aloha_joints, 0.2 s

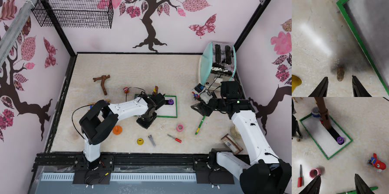R joints 2 62 50 -48 -30 -40, 258 -213 178, 43 51 -75, 76 -65 0, 56. L joints -51 110 73 -53 3 -104, 206 33 27, -2 -2 -100, 80 -60 -1, 40. Camera -120 42 918, 49 0 -87, 0 -100 0
[-0.888, 1.922, 1.269, -0.922, 0.049, -1.814, 0.43, 0.030, 1.091, 0.877, -0.837, -0.530, -0.701, 0.60]

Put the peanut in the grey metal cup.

[-0.884, 1.954, 1.273, -0.913, 0.064, -1.796, 0.42, 0.030, 1.091, 0.877, -0.837, -0.530, -0.701, 0.61]
